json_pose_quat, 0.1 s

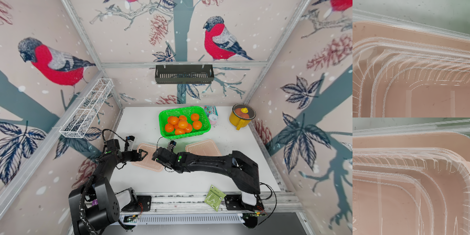R 223 161 86, 43 50 -75, -21 -76 -62, 92. L 258 293 72, 45 -51 -73, -21 -86 47, 91. Camera -50 58 804, 64 0 -77, -1 -100 -1
{"right": {"position": [0.223, 0.161, 0.086], "rotation": [0.303, -0.920, 0.172, -0.178], "gripper": 0.092}, "left": {"position": [0.258, 0.293, 0.072], "rotation": [0.265, 0.930, -0.039, 0.253], "gripper": 0.091}}

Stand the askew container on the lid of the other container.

{"right": {"position": [0.226, 0.174, 0.089], "rotation": [0.314, -0.916, 0.171, -0.179], "gripper": 0.093}, "left": {"position": [0.256, 0.284, 0.072], "rotation": [0.270, 0.929, -0.038, 0.249], "gripper": 0.092}}
